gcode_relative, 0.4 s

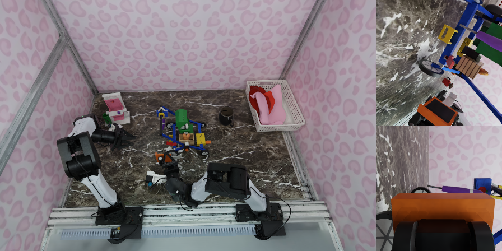R 224 100 106, 95 30 -8, 8 1 100, 68. L 311 267 133, 12 -84 -54, 49 -42 76, 31. Camera -178 11 986, 55 -1 -83, -2 -100 0

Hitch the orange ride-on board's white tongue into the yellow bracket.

T1 G91 G1 X0.1 Y0.1 Z0.1 A0.0 B0.0 C0.1 S26.7
T2 G91 G1 X-11.8 Y-13.2 Z5.2 A0.0 B14.4 C7.2 S31.7
